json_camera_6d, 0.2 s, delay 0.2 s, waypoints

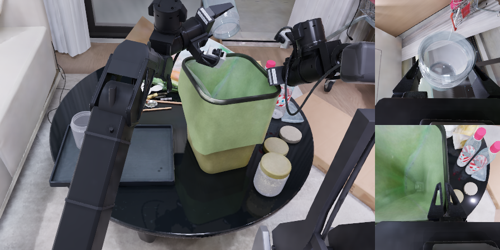R 228 -121 786, -28 1 96, 94 -18 28, 7. L 86 -264 728, 78 -48 40, -25 34 91, 75. Camera 719, 6 -73 -68
{"right": {"position": [0.228, -0.121, 0.786], "rotation": [-0.172, -0.984, -0.042, 0.944, -0.177, 0.278], "gripper": 0.007}, "left": {"position": [0.086, -0.264, 0.728], "rotation": [0.574, 0.806, -0.144, -0.252, 0.341, 0.906], "gripper": 0.075}}

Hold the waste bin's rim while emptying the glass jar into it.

{"right": {"position": [0.227, -0.121, 0.786], "rotation": [-0.170, -0.985, -0.035, 0.945, -0.173, 0.276], "gripper": 0.000}, "left": {"position": [0.086, -0.265, 0.727], "rotation": [0.616, 0.464, -0.636, 0.124, 0.741, 0.660], "gripper": 0.052}}
